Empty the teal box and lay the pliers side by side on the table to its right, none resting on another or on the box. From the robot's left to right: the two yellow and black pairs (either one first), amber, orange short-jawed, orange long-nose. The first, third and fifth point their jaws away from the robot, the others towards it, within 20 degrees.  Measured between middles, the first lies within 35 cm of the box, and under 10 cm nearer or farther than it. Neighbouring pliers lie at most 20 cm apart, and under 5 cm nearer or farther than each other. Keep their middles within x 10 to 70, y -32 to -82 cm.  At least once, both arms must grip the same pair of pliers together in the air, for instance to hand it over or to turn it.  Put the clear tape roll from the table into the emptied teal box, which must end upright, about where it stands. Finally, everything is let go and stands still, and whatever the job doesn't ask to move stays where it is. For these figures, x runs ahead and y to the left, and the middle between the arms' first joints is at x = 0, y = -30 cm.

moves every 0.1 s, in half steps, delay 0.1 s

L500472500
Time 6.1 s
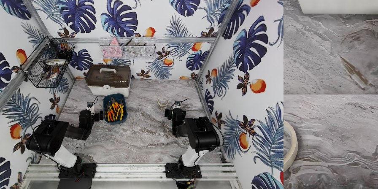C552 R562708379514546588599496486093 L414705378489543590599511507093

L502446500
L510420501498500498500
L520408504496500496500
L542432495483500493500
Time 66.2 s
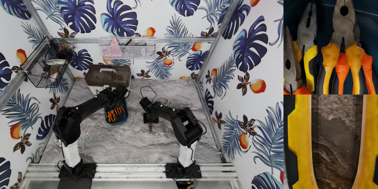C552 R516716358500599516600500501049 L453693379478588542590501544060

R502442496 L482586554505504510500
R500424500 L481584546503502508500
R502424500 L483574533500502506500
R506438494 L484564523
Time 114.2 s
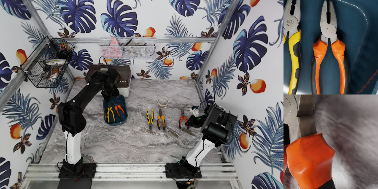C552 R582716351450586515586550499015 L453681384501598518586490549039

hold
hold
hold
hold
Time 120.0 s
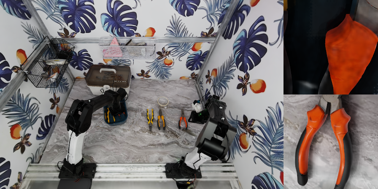C552 R583698349472595516596529500028 L457717373495600504587503549027

hold
L498502500498500500473
L498502498498500500473
L496502496498500500488
L496502494496500500488
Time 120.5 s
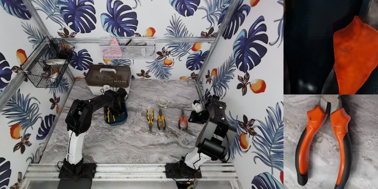C552 R583698349472595516596529500028 L457717373495600505587502550014

L496502494496500500488
L496502496
L498502494
L498502494
L500502494
L500502494
L500502494
L500502494
L500502494
L500502494
L500502494
L500502494
L500502496
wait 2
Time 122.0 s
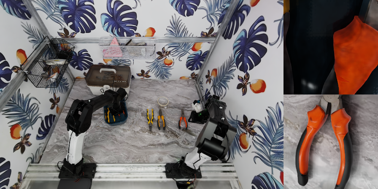C552 R583698349472594516596529500028 L457717373495600504587503550014

hold
L498496500
L498492500502502498490
L498484498504502496490
L500478498506502494490
L500470498507502489490
L500462498509502487490
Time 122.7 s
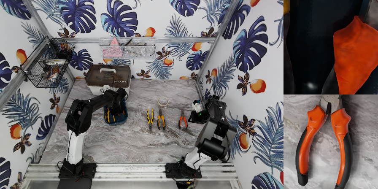C552 R583698349472594516596529500028 L457717373495600504587502549014

L502462498507500487490
L504462500507498489490
L504462504507498489490
L504462504507498491490
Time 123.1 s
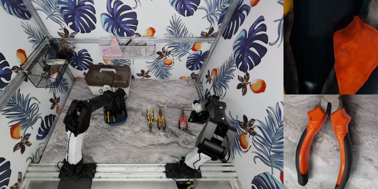C552 R583698349472594516596529500028 L456717372496600504588501548014

L504462504507496491490
L504462504507496491490
L505464508509498491490
L505466516512498493490
L508470527516498495490
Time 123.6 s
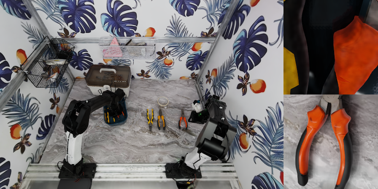C552 R583697349472594516596529500028 L456716368498600500588501548014

L508476531516498495490
L508484529514498497490
L506490526512498499490
L506492522510498499490
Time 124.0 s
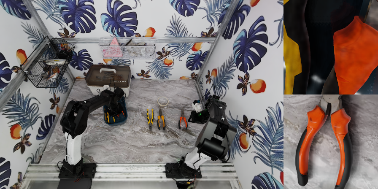C552 R583697349472594517596529500028 L456713369500600503587499549014

L503492518508500499490
L501494512
L500496506
hold
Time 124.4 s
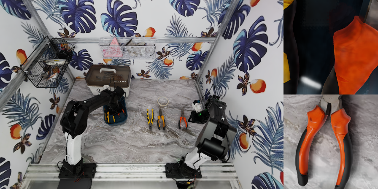C552 R583697349472594517596529500028 L457713372501600506587496549014

hold
hold
hold
R486490497514490497540 L500472498
